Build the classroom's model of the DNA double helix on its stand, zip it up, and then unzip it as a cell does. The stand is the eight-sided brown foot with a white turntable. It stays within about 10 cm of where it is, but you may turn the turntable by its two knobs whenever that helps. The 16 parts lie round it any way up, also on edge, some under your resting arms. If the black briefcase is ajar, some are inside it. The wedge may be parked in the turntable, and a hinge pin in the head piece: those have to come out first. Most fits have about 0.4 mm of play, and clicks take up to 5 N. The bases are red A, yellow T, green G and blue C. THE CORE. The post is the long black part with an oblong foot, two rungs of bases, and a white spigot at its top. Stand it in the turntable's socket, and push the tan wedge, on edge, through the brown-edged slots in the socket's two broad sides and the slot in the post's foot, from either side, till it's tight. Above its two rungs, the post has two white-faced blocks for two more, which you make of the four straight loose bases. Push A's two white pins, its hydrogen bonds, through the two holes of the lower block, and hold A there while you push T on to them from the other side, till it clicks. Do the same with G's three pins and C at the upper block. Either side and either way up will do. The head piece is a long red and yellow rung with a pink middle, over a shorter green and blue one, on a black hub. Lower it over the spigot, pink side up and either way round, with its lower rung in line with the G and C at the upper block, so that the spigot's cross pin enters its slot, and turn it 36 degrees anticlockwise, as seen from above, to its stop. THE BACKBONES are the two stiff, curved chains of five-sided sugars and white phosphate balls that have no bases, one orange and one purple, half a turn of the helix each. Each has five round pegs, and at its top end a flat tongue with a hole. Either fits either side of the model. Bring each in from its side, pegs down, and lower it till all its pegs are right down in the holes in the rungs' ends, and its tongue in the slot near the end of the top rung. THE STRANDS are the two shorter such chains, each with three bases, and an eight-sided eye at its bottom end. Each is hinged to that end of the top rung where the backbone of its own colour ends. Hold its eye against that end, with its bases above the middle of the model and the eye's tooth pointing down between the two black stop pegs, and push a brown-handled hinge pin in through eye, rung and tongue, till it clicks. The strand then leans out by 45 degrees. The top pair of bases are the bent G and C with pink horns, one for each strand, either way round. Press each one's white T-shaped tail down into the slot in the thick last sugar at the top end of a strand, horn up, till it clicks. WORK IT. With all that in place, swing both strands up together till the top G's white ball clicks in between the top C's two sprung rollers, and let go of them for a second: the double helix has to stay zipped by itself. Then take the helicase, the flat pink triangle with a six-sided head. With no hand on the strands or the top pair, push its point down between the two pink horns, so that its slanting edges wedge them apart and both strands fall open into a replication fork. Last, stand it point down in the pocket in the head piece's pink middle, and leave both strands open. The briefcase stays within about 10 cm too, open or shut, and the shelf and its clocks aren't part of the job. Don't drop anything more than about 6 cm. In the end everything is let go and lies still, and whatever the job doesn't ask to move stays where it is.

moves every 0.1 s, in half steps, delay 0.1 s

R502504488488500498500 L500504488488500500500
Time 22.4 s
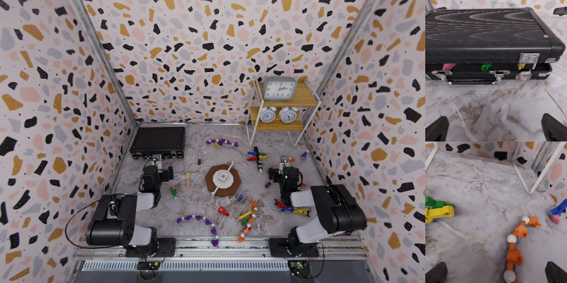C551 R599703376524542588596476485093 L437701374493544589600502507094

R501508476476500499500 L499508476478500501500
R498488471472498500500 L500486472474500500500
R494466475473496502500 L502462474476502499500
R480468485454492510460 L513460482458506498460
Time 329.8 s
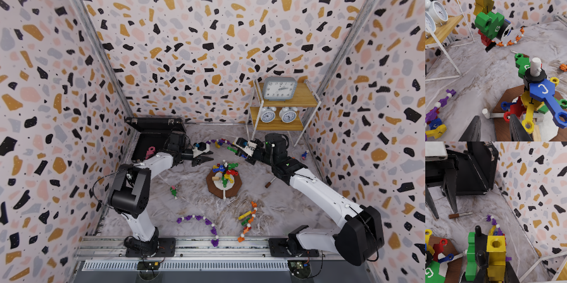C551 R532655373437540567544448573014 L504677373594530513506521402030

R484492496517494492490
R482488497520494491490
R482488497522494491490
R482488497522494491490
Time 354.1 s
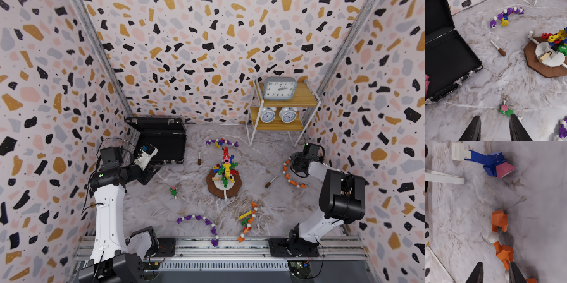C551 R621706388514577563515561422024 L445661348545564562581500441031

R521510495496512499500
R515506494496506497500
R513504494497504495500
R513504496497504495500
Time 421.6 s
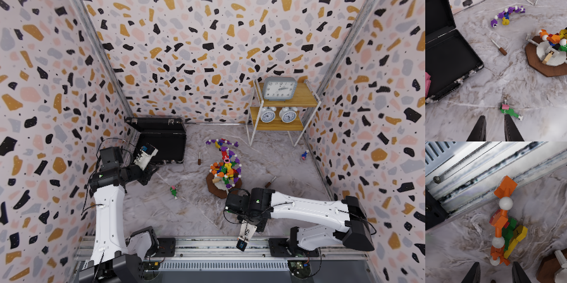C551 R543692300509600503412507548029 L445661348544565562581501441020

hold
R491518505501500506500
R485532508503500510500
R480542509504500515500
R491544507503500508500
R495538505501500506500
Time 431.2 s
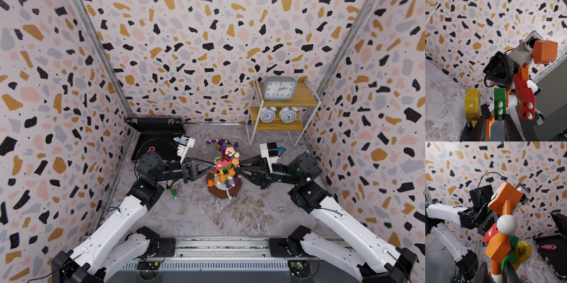C551 R520618323401490510508513599015 L505624327599492511502429430020

L515484510504496501500
L515486508
L513484508504498501500
L509486507
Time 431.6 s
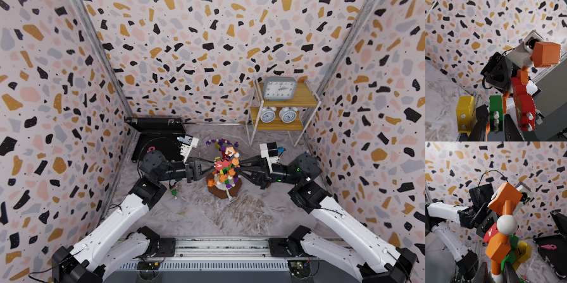C551 R520618323401490510508513599015 L508624327599492510501429430020

L503486510504496499500
L501488510504494499500
L501488510504494499500
L501488510504496499500
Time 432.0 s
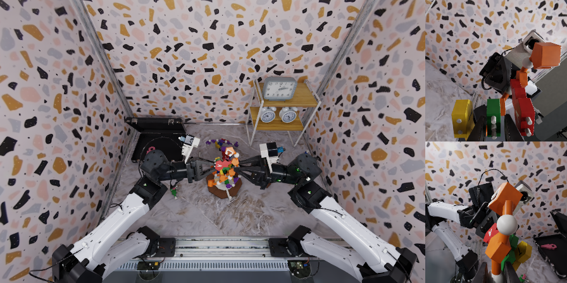C551 R520618323401490510508513599015 L509623327599492510501429430020

L501488508
L501488508
L499490506
L498494502
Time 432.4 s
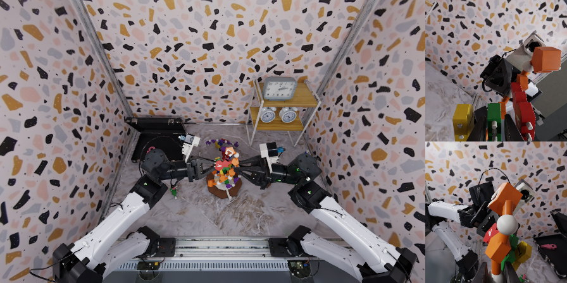C551 R520618323401490510508513599015 L509623327599492511502429429020

L498498502
hold
L500498500500500500480
L500498500500500500480
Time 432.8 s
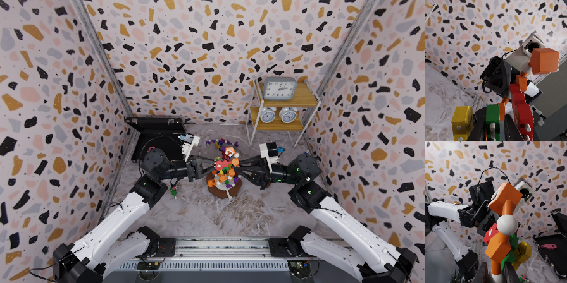C551 R520618323401490510508513599015 L509622328599492511502430429016

L500496498502500500490
L500496498502500500490
L500498498502500500490
hold
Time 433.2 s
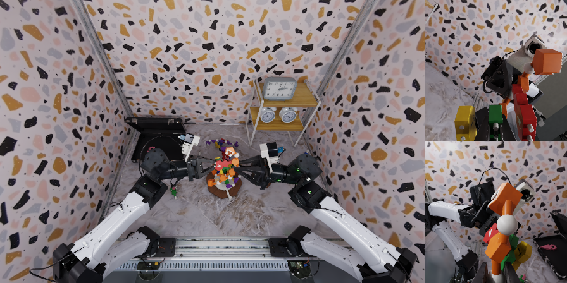C551 R520618323401490510508513599015 L509622328599492511502430429011

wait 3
R500500502498500498516
R500500502498500498516
R500500502498500498514
hold
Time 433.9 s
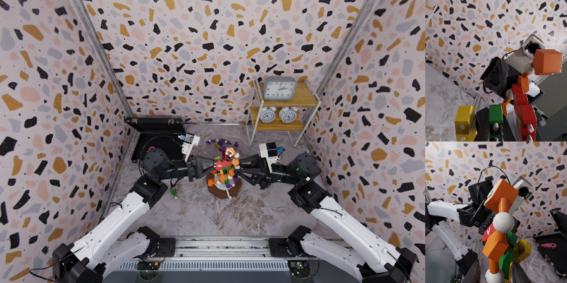C551 R520619324401491510509515599030 L509622328599492511503431427011

R500492498
R500490498
R517490496507504505500
R531490494509508507500
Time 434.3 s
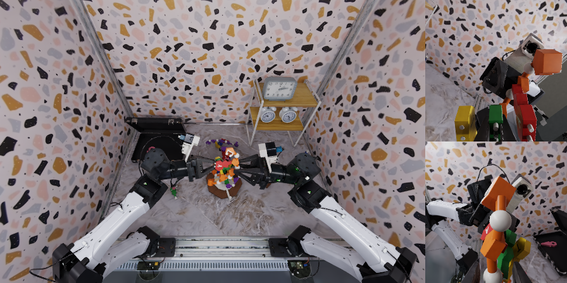C551 R520619324401491511509515598030 L509622328599492511503431427011

R540496492511510508500
R538504489507510505500
R535516499502514502500
R537526509496518501500
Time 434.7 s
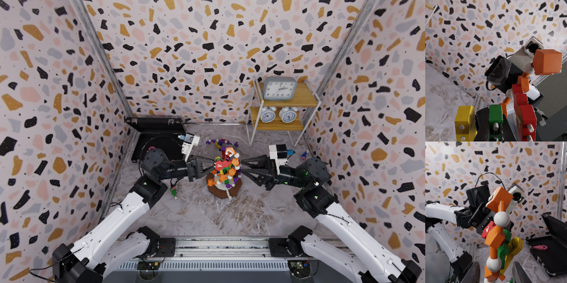C551 R527616323402487517516510598030 L509622328599492511503431428011

R516528541480522499500 L488540525508494517490
R492526570466524497500 L476578551515486535490
R470522593456526494500 L457604573519482547490
R458526611449530491500 L446618581519482553490
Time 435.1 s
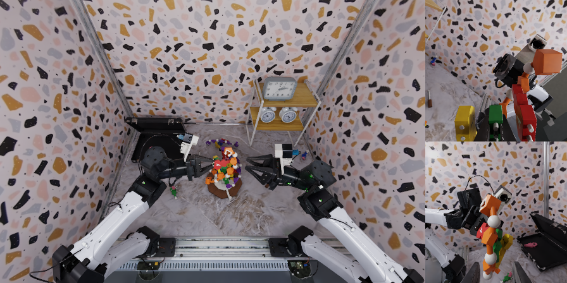C551 R528618331405490530527520594030 L505628334598501519515436425011

R451532614447534488500 L433624573514486555490
R449540618445536486500 L423624560512492554490
R444550621448540482500 L407620539511498552490
R438564624448544480500 L400618524507504550490
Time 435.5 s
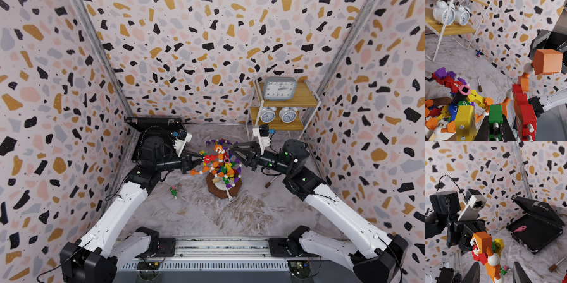C551 R518623351411508545544542579030 L492644349591525534542448426011

R434588618449544476500 L389610498504510545490
R435602612451544473500 L384600477500516538490
R439610600458546470500 L376578460498516526490
R440614592462546468500 L376556450498514516490
